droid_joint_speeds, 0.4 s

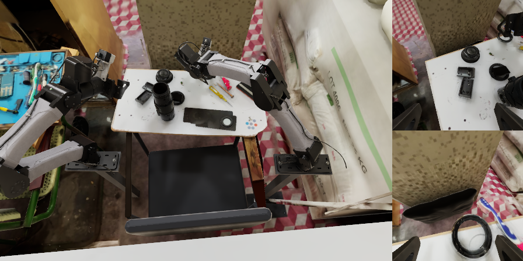R joints 53 140 120 -41 42 58, 428 -21 73, 74 -12 -66, -23 -97 -9, 92. L joints -27 44 43 -36 -1 -1, 246 295 199, 71 -33 -62, -42 -91 0, 91. Camera -289 -25 908, 43 3 -90, 2 -100 -2

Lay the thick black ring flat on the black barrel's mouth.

[0.00, 0.02, 0.03, 0.00, 0.00, 0.01, 0.00, 0.01, 0.00, 0.00, 0.00, 0.01, 0.00, 0.00]
